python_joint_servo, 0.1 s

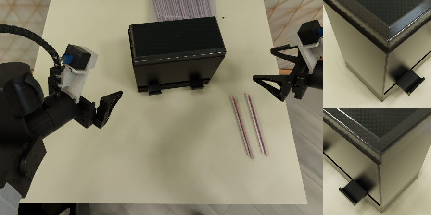R joints -23 95 75 -46 -59 -61, 386 -237 206, 52 71 -48, 80 -60 -3, 91. L joints -2 65 44 -13 30 18, 339 135 207, 70 -52 -48, -59 -81 1, 91. Camera 111 28 641, 37 -5 -93, -3 -100 4
right.servo_j([-0.400, 1.661, 1.304, -0.809, -1.026, -1.073])
right.gripper.move(0.091)
left.servo_j([-0.032, 1.134, 0.771, -0.225, 0.518, 0.309])
left.gripper.move(0.091)

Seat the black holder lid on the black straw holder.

right.servo_j([-0.406, 1.662, 1.304, -0.801, -1.034, -1.083])
left.servo_j([-0.024, 1.111, 0.749, -0.218, 0.541, 0.316])
